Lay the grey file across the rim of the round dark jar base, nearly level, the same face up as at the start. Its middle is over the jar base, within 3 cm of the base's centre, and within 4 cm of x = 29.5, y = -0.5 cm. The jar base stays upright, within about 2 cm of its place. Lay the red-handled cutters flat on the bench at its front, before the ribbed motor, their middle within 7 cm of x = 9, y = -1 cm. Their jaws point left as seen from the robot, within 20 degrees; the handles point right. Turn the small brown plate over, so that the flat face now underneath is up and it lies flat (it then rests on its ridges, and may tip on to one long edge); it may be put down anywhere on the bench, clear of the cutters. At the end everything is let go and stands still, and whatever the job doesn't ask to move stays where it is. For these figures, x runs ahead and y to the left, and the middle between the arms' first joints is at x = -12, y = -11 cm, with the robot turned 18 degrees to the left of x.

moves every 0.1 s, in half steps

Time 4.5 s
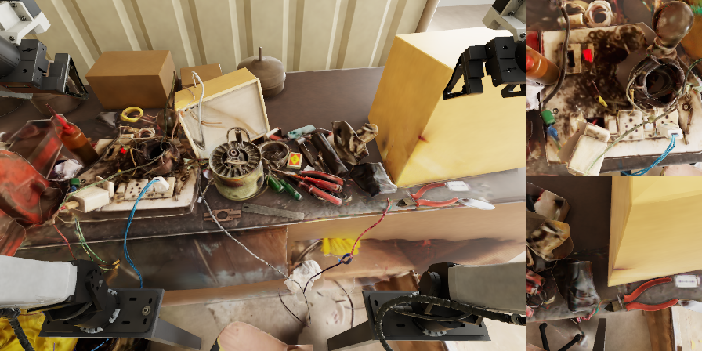C552 R588561341501588548600499500093 L412563345500588547600501499093

R465526493500480500460
R432552486497460500460
R394576479497438500469
R376576480503424500490
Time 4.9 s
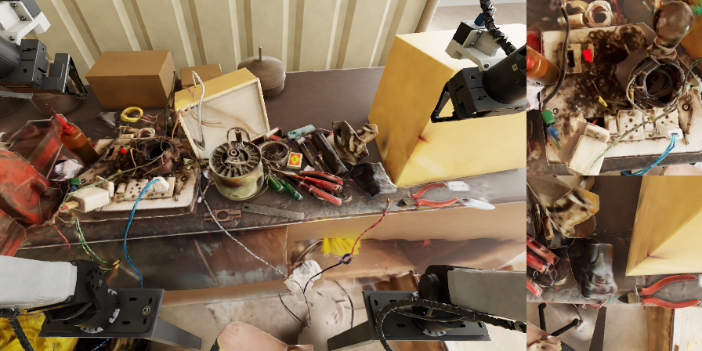C552 R581570338494590542599500514050 L412563345500588547600501499093

R368578484507418502495
R368578486507416502500
R364578489508416504500
R363578490508416504500
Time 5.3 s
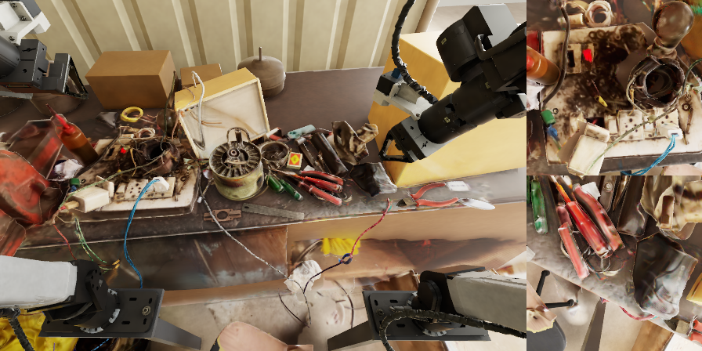C552 R558588332476592531581502558045 L412563345500588547600501499093

R364578489508416507500
R363578490508416507500
R364582492506418508500
R363584490504420509500
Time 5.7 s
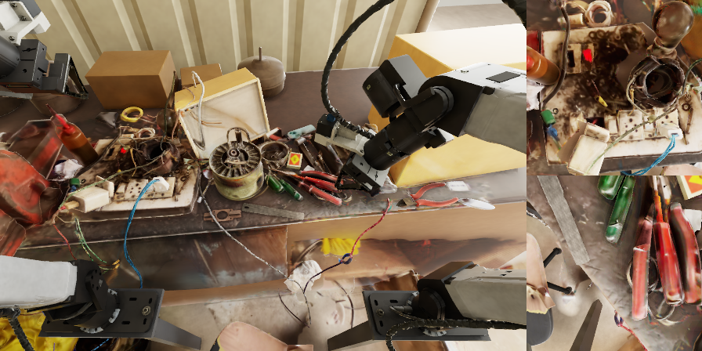C552 R538603328465593516550504587045 L412563345500588547600501499093

R371582494504432509500
R377578499506442511500
R390574510506460511500
R400572517506474511500
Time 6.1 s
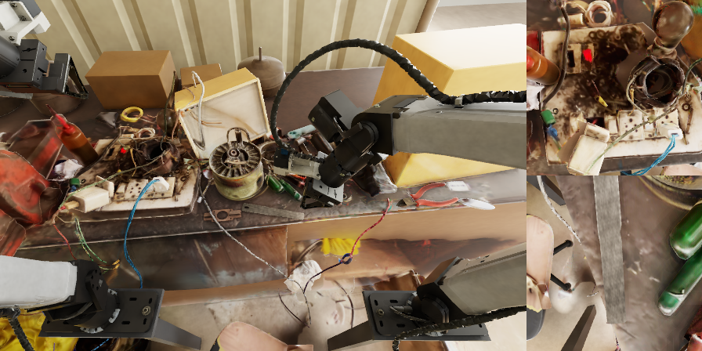C552 R522618327462593504524506597045 L412563345500588547600501499093

R410568520506486511500
R417564519506492511500
R442540516504498509500
R464516512503502508500
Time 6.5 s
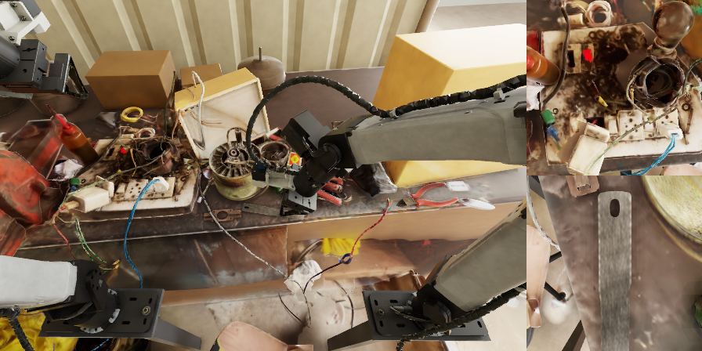C552 R512628329460592504519504598045 L412563345500588547600501499093

R483500508502502506500
R490498503
R493500498
R495500496
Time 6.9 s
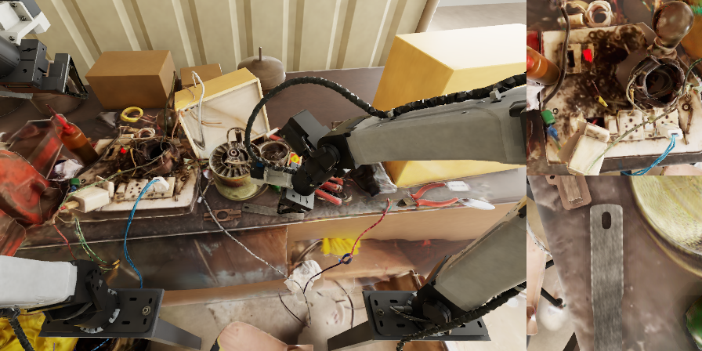C552 R510627330458591505520503598045 L412563345500588547600501499093

R495502496
R496502495
R498502497
R498502497
hold
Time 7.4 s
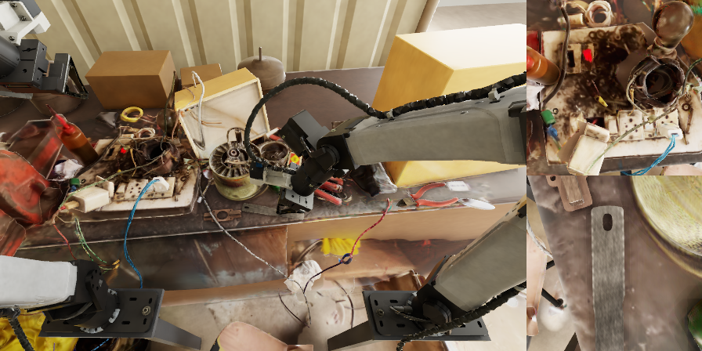C552 R510628330458591505520504598045 L412563345500588547600501499093

hold
hold
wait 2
R497504500
R494510499500500497500
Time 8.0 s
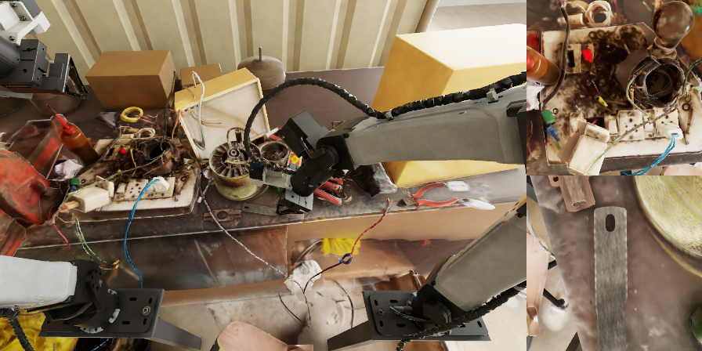C552 R510628330458591504519504598045 L412563345500588547600501499093

R493510500
R493512500
R494512505502500496500
R495510506
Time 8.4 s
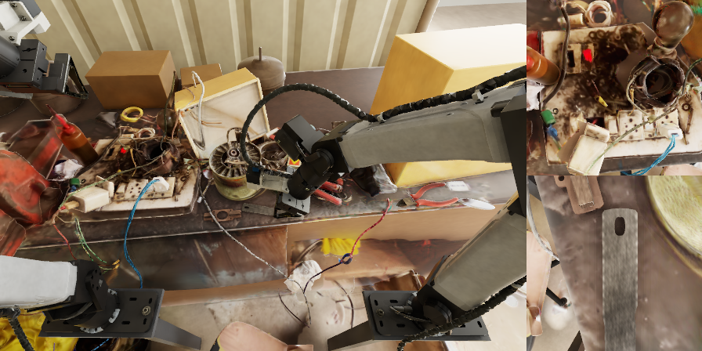C552 R508630328459591502518506598045 L412563345500588547600501499093

R495512506
R492510509504502495500
R493508510504502495500
R494508512504502495500
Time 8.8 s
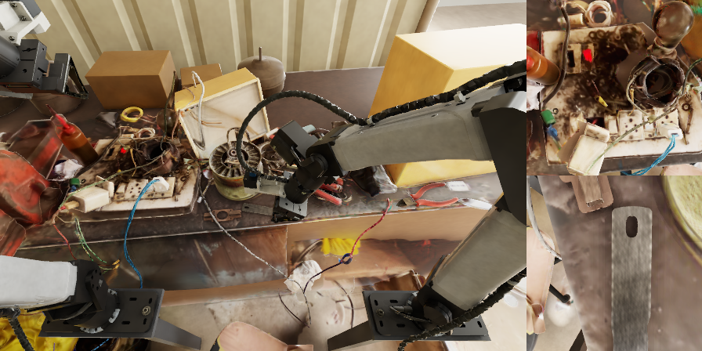C552 R507633327461592500518507598045 L412563345500588547600501499093

R496506515506502495500
R496506515508502497500
R496506515508502497500
R499508516506502498500
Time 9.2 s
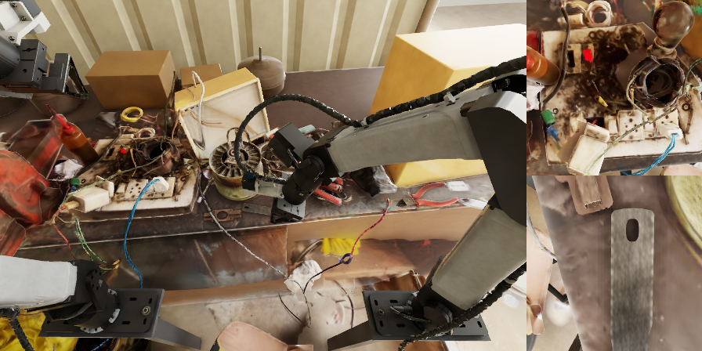C552 R507634328461592500518507598045 L412563345500588547600501499093

R501510514506504498500
R502512513506504498500
R504512512506502498500
R508516507505502496500
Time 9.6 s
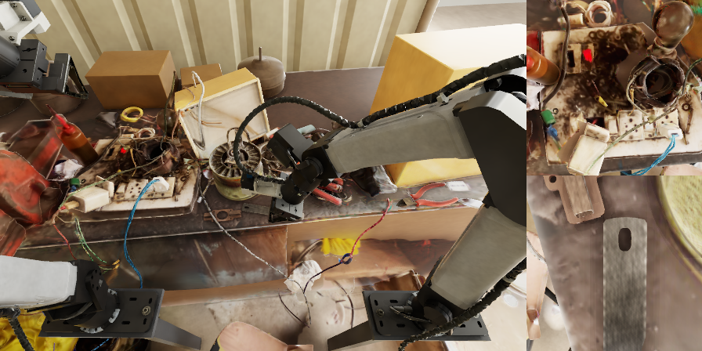C552 R506635329460592502518506598045 L412563345500588547600501499093

R509518506504502495500
R511520504504502495500
R509520506504502495500
R511518504504502495500
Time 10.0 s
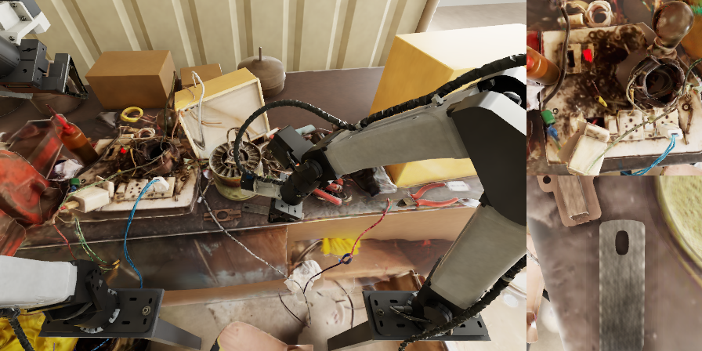C552 R505636329460591502518505598045 L412563345500588547600501499093

R513518500502502493500
R516518498500502493500
R516518498500502493500
R518518497500502493500
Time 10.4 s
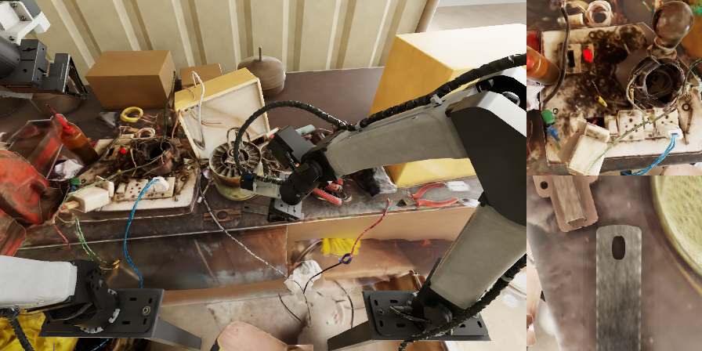C552 R505636330459591504518504598045 L412563345500588547600501499093

R518518497498502491500
R518518497498502491500
R500500500500500500500
R500500500
R502498499
hold
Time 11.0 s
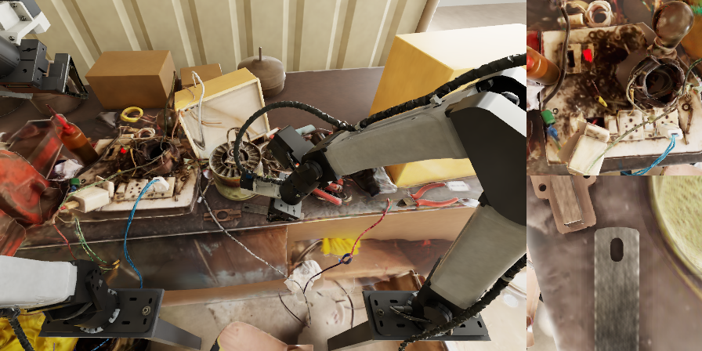C552 R505636330458591504518504598045 L412563345500588547600501499093

R503500500500500500460
R503500500500500500460
R502500499500500500476
R502498499499500498480
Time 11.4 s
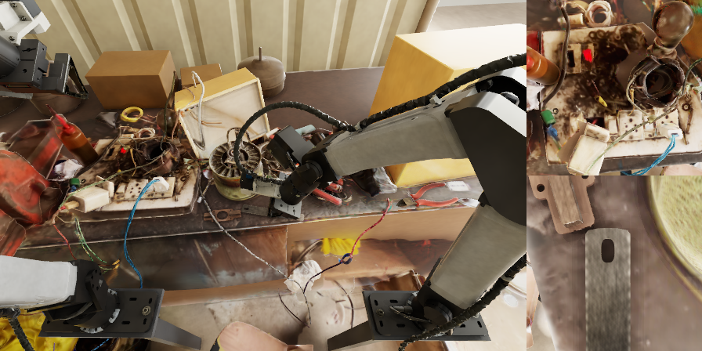C552 R505636330458591504518504598021 L412563345500588547600501499093

R502498499499500498480
R502498499499500498480
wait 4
R506470501
R508440501
R527410510501518502490
R537382520506534508490
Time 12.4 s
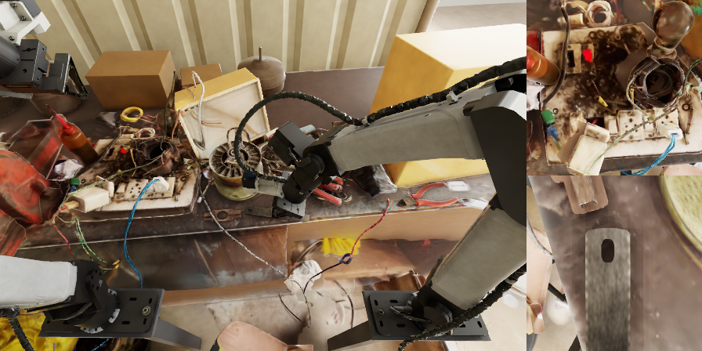C552 R508632328462592502521507598021 L412563345500588547600501499093

R551384539511558514490
R560402547509576516490
R565430551506586515490
R567448547504592515490
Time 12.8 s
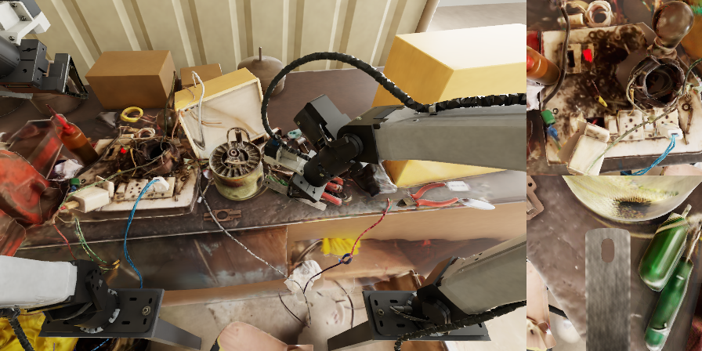C552 R518618334461590518553505585021 L412563345500588547600501499093

R554454559504596515490
R542450573508598517490
R522454593510600517490
R505450611513600520490
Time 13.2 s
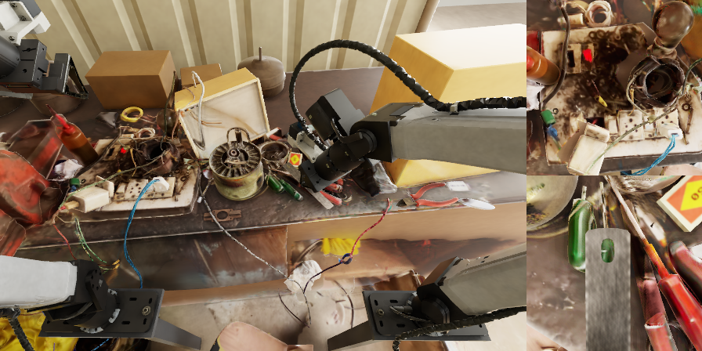C552 R525616341472591532584508553021 L412563345500588547600501499093

R478452634516602521490
R464460646516602521490
R455468653516602521490
R451472651514602522490
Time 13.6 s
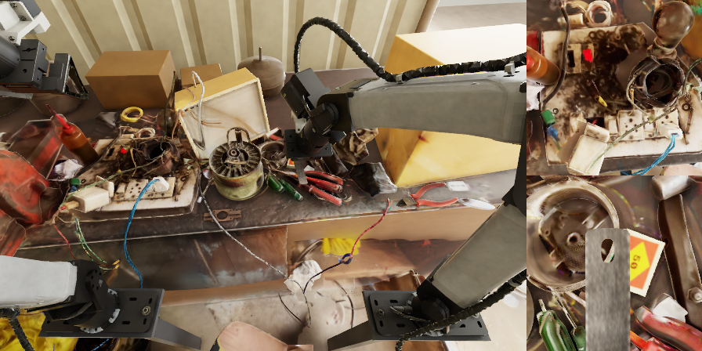C552 R520615361486589543599511508021 L412563345500588547600501499093

R452490626508584517490
R455510601501568514490
R465532563493544508490
R471542542488526504490
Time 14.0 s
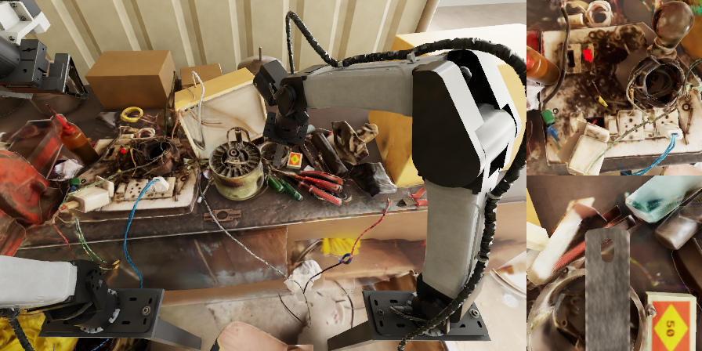C552 R513621375496591541596514478021 L412563345500588547600501499093

R482524526494514502490
R486500518501508504490
R489480516508506507490
R487472520510504507490
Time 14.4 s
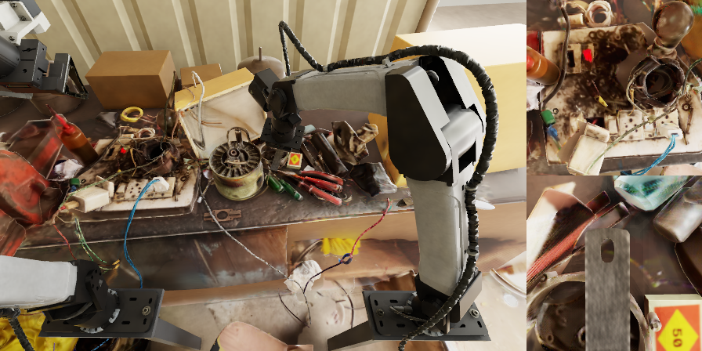C552 R513626375500593536596510473021 L412563345500588547600501499093

R486472521512502509490
R484472522512502509490
R486474521510502507490
R486476518510502507490
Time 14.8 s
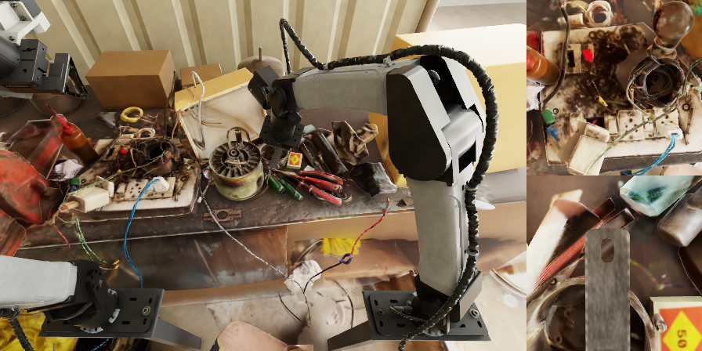C552 R512624377499593538595513472021 L412563345500588547600501499093

R491482514509500506490
R495490506
R500492503
R502496499
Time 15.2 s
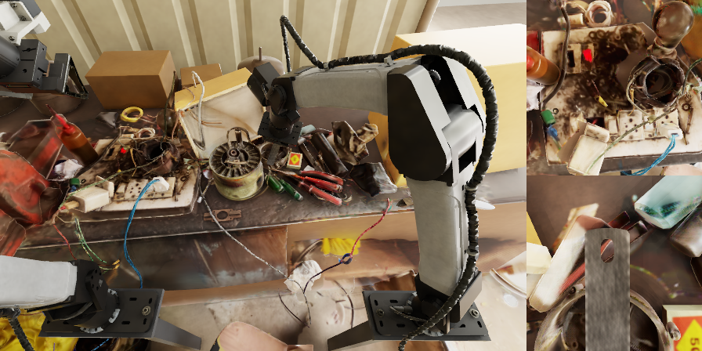C552 R511623378497591540595516472021 L412563345500588547600501499093

R503496498
R504496495
R504498495
R504500495
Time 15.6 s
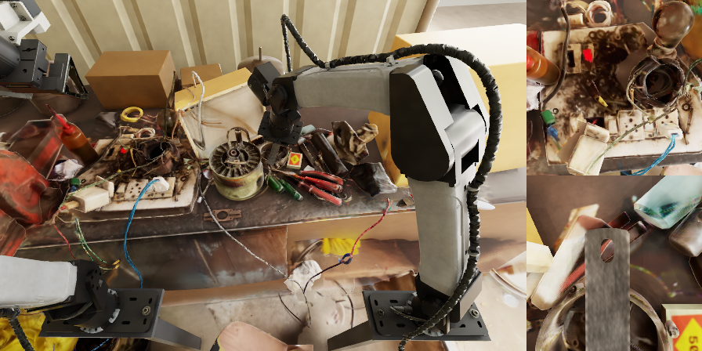C552 R511622378496591541595516472021 L412563345500588547600501499093

R503500498
hold
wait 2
R501508502
R501514502
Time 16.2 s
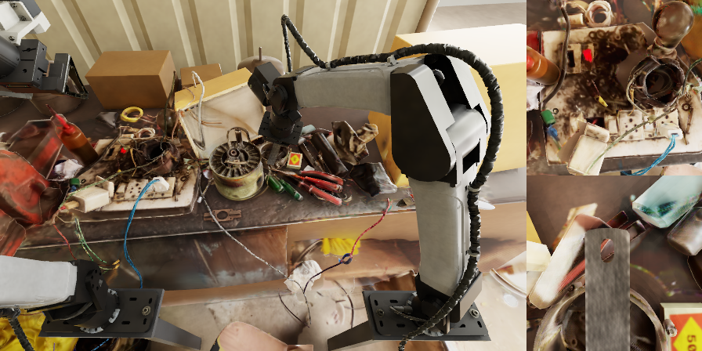C552 R511622378497591541595516472021 L412563345500588547600501499093

R501518502
R501522502
R500524503499500498490
R501524504
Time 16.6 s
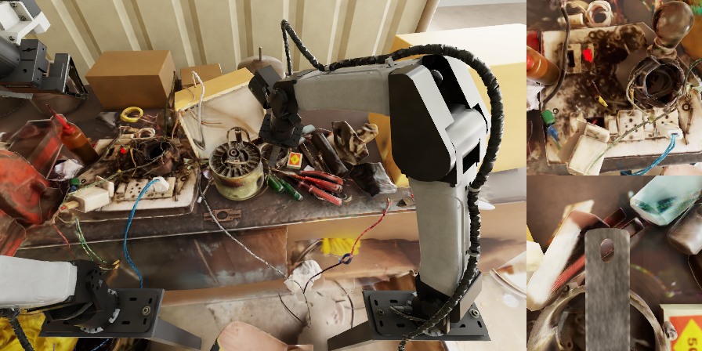C552 R511624378497591541595516472021 L412563345500588547600501499093

R499522506
R500522503
R501524502
R503524500
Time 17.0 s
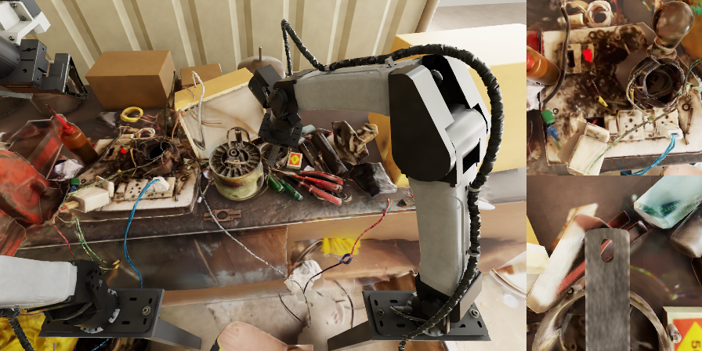C552 R511624378496591542595517473021 L412563345500588547600501499093

R503524500
R503524500
R503524500
R503522500
R502520499
R502510499
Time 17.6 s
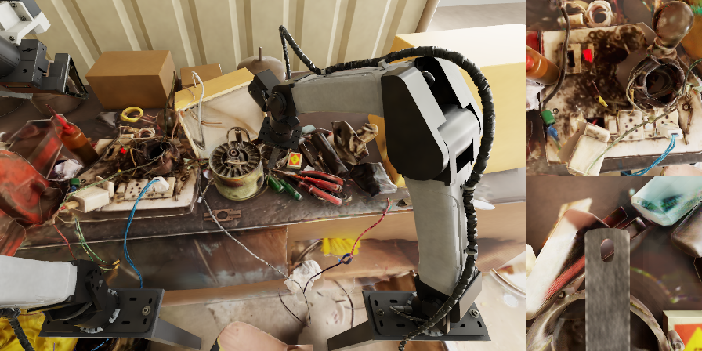C552 R511626378497591541595515472021 L412563345500588547600501499093

hold
hold
R502502499499500498519 L500500500500500500460
R502500499499500498519 L500500500500500500460
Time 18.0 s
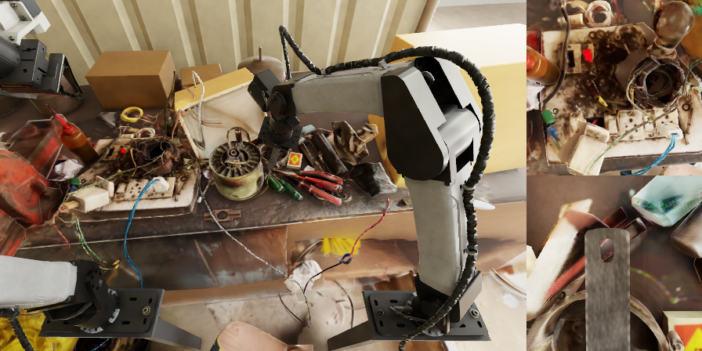C552 R511626378497591541595515472030 L412563345500588547600501499066

R502500499499500498517 L500500500500500500460
L500500500500500500468
L500500500500500500477
L500500500500500500492
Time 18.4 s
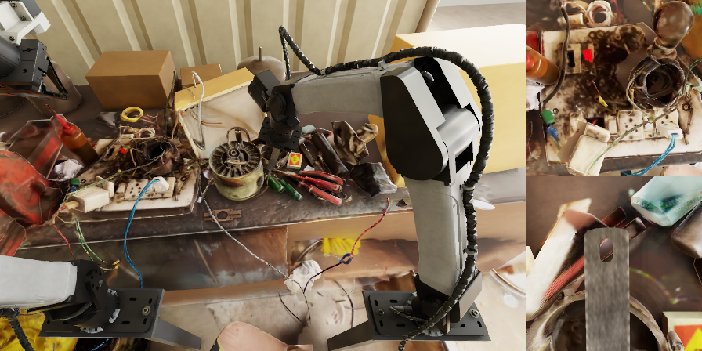C552 R511627378497591541595515472039 L412563345500588547600501499024

hold
hold
hold
R498496504
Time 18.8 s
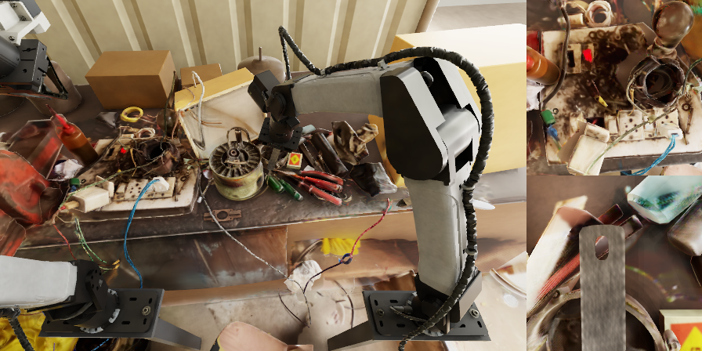C552 R511627378498592540595514472039 L412563345500588547600501499024

R498496504
R498470501
R500444500
R526422471499486498500
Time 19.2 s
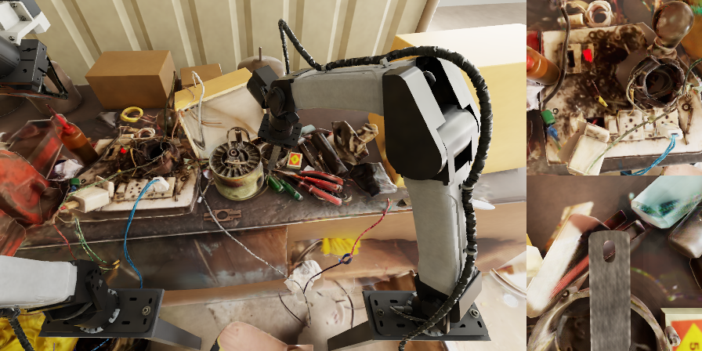C552 R511624379498592540595514473039 L412563345500588547600501499024

R553412438496472498500
R585408399494458495500
R594402385493450498500
R602414386493444498500 L526518491501516504500
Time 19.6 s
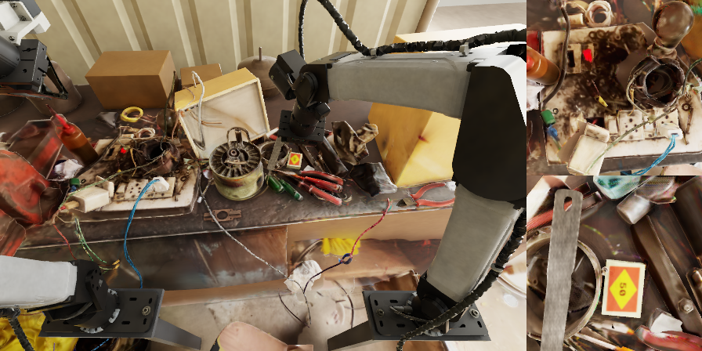C552 R524610365495593537599510489039 L412563345500589546600501499024

R608434387490440497500 L552538483499534508500
R619460392489440496500 L581558472498552514500
R625474397489438496500 L596558468503564518500
R631486405493438498500 L597560470507570520500
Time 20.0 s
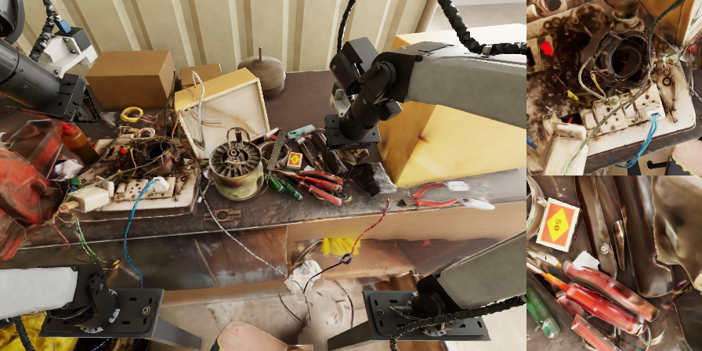C552 R546603351491594532599506512039 L426574340508591541596504472024

R630494410494436499500 L596562471508570521500
R628500414497434500500 L595562477508570521500
R622500416497432500500 L596564478508570521500
R619502416498428501500 L596564478508570521500
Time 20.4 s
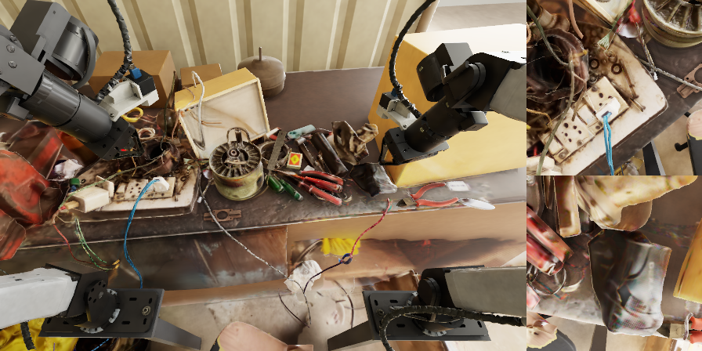C552 R572602341488595528595502532039 L442586333516592536577511437024

R615502417500426503500 L596564478510570520500
R612504416499424506500 L596562478509568518500
R605502417502422506500 L596564478509568518500
R606502428502422506500 L597568480508566517500
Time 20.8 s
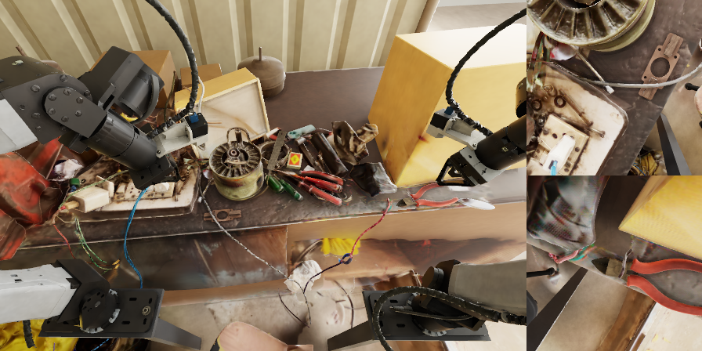C552 R598603328485597521585502553039 L458598327520593530547517413024

R609500442505420504500 L597574480506566518500
R611512472503420500500 L587574490506556515500
R612526494499422496500 L579574499507548510500
R607548530494426489500 L560574510508534507500
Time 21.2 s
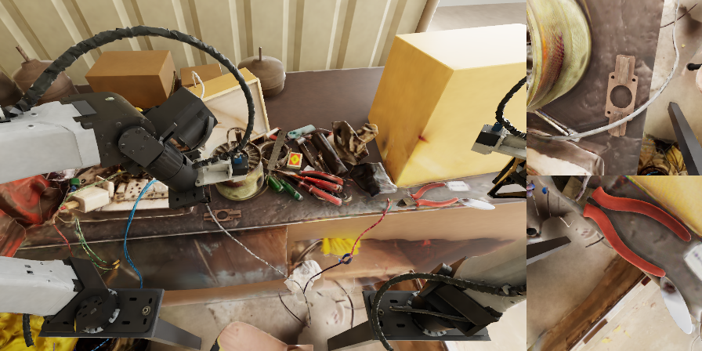C552 R621607325481597513565502576039 L471611324520595523518519404024

R604562550490432483500 L548572517507524502500
R586574555493444480500 L537568523507516500500
R571582555493454480500 L531566524506510498500
R536580538498466487500 L528562524506506498500
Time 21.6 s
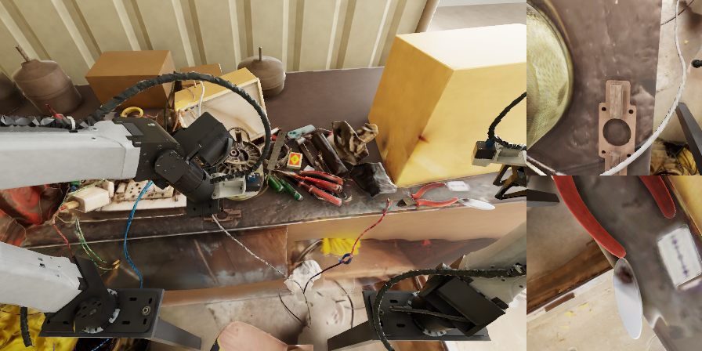C552 R635620332487599502542504591039 L476623326520596522511520403024

R518578531501474492500 L526560525506504498500
R503550520505484496500 L520540520506504498500
R493530508504492502500 L514520512506504498500
R488512504504496505500 L509504508
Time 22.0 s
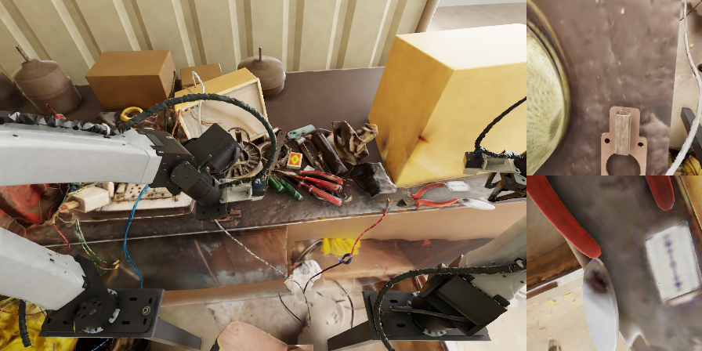C552 R639627335492600502534501594039 L478629329521595524511522403024

R484508499502498506500 L504502502
R480506497500498507500
R479506496500500507500 L498504497
R479506496500500507500 L498504497
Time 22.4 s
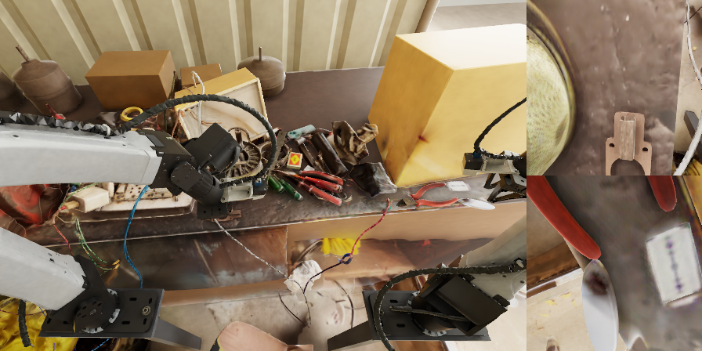C552 R638628335492600501534502594039 L479629329522594525510523403024

R484502499502500506500 L498502497
R490498503 L498502497
R494494505 L498502497
R497496502 L498502497
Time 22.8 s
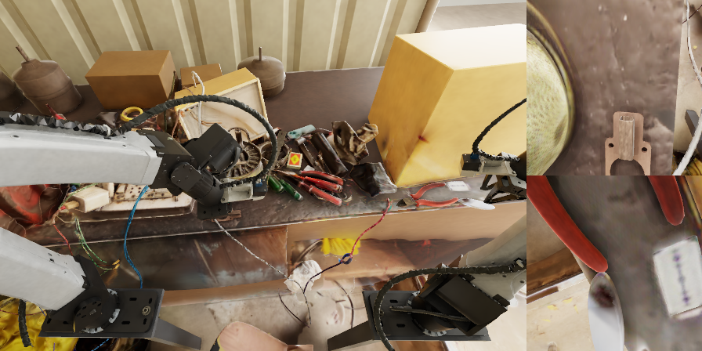C552 R637628335490599502534502594039 L479629329522595525509523403024

R498494501
R500496500
R500496500
R500496500
R502494499
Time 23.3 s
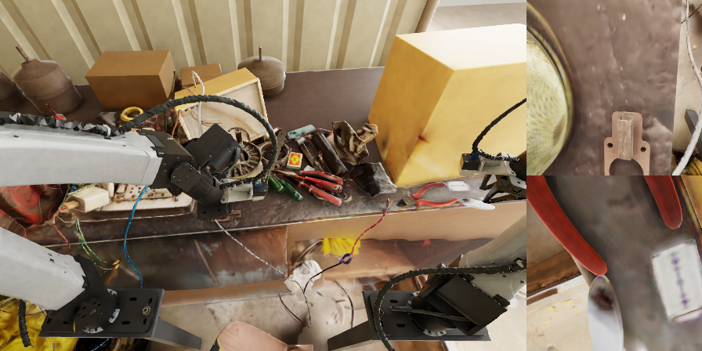C552 R636628335489599502534502594039 L479629329521595524509523403024

R502496499
R502496499
hold
hold
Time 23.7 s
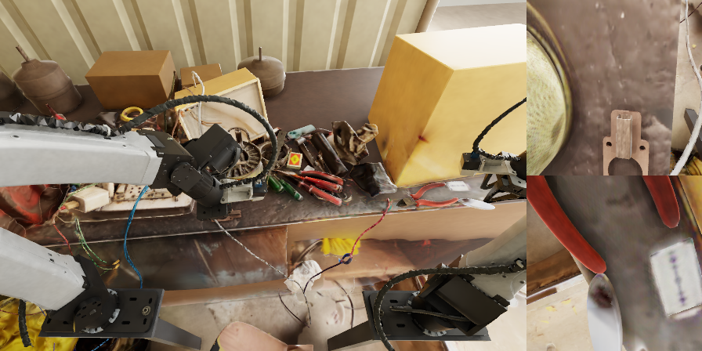C552 R636628335490599502534501594039 L479629329521595524509523403024

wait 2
R502506499498500497500
R502512499495500494500
R502512499495500494500
R506514501494500489500
R510516500495502486500
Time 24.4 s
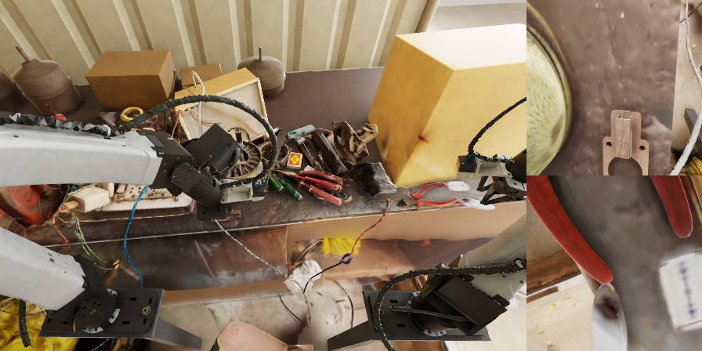C552 R635630335490600500532503595039 L479629329521595524509523403024

R510516500495502486500
R513516500496504485500
R514514502496504485500
R514512502498504487500
